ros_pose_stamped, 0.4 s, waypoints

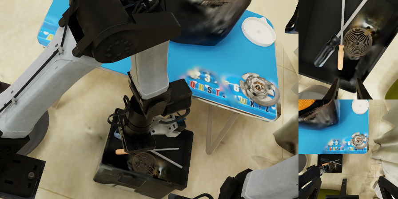R 276 -274 580, 45 0 -89, -1 -100 0, 95. L 185 -51 183, 6 -14 -99, -92 -39 -1, 30. Camera -297 109 988, 61 -18 -77, 12 -94 31
right_pose: {position: {x: 0.2759, y: -0.2735, z: 0.5799}, orientation: {x: -0.973, y: 0.004, z: -0.230, w: 0.001}}
right_gripper: {position: 0.0946}
left_pose: {position: {x: 0.1848, y: -0.0510, z: 0.1828}, orientation: {x: 0.830, y: -0.552, z: 0.065, w: 0.039}}
left_gripper: {position: 0.0302}

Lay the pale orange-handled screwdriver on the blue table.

left_pose: {position: {x: 0.2029, y: -0.0523, z: 0.1372}, orientation: {x: 0.800, y: -0.595, z: 0.057, w: 0.039}}
left_gripper: {position: 0.0301}
